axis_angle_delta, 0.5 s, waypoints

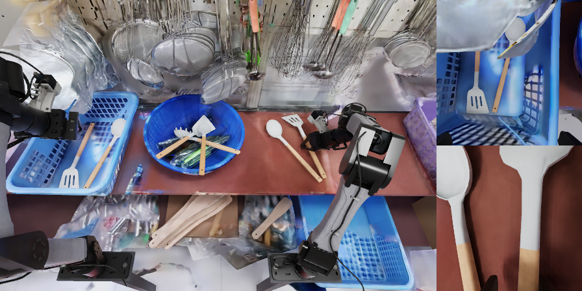R 429 -394 21, 29 45 -84, 31 -88 -37, 36. L 276 359 306, 48 2 -87, 0 -100 -3, 92. Camera -119 -38 825, 56 -1 -83, 1 -100 2

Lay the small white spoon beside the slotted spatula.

right position: -6.0 14.7 10.6; rotation: -0.67 0.35 -0.65 10.6
left position: 0.0 0.0 0.0
